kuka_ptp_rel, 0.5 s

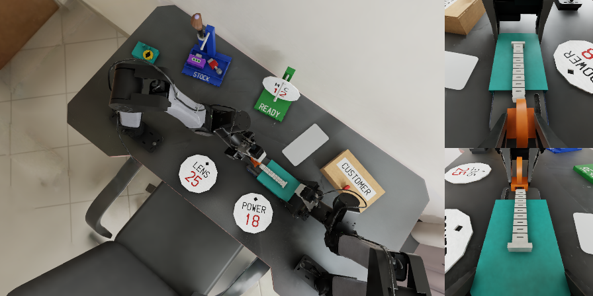R joints 31 99 14 41 -49 -37, 166 -148 17, 2 89 -45, 100 -2 0, 82. L joints -56 106 39 29 30 20, 167 12 38, -3 -84 -54, -100 2 1, 29. Camera -6 7 952, 15 12 -98, 63 -78 0

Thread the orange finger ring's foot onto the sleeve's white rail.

R: GRIP(65.4)
L: PTP_REL {A1 0.02, A2 0.09, A3 0.17, A4 -0.08, A5 0.02, A6 0.02}
L: GRIP(12.9)
